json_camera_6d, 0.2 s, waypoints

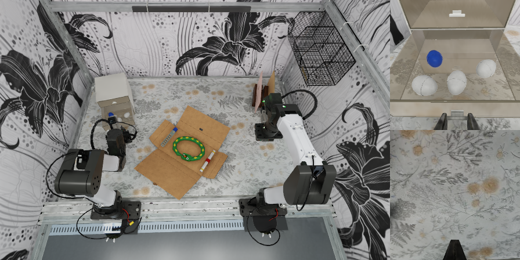R 293 36 895, 2 38 92, 100 -1 -2, 0. L -363 -8 995, -26 -58 77, 96 -23 15, 21. Camera 936, 2 -50 -87
{"right": {"position": [0.293, 0.036, 0.895], "rotation": [-0.001, -0.924, 0.383, 1.000, -0.010, -0.021], "gripper": 0.000}, "left": {"position": [-0.363, -0.008, 0.995], "rotation": [-0.090, -0.781, -0.618, 0.962, -0.229, 0.149], "gripper": 0.021}}

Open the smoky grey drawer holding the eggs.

{"right": {"position": [0.287, 0.028, 0.894], "rotation": [-0.027, -0.942, 0.335, 1.000, -0.020, 0.024], "gripper": 0.000}, "left": {"position": [-0.362, -0.003, 0.991], "rotation": [-0.090, -0.779, -0.621, 0.963, -0.228, 0.146], "gripper": 0.000}}
